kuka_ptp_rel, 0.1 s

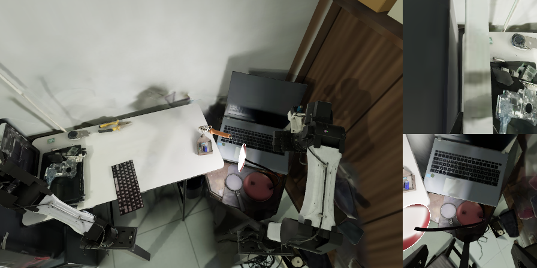R joints -13 77 98 -84 -7 -11, 277 -350 301, 46 2 -89, 0 -100 -3, 95. L joints 69 116 114 -64 26 41, 238 726 201, 54 20 -82, 36 -93 1, 20. Camera -143 -48 948, 57 1 -82, 3 -100 1

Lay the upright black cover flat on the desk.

L: PTP_REL {A1 -0.31, A2 0.28, A3 3.41, A4 -2.92, A5 -0.17, A6 -0.28}
L: GRIP(9.6)
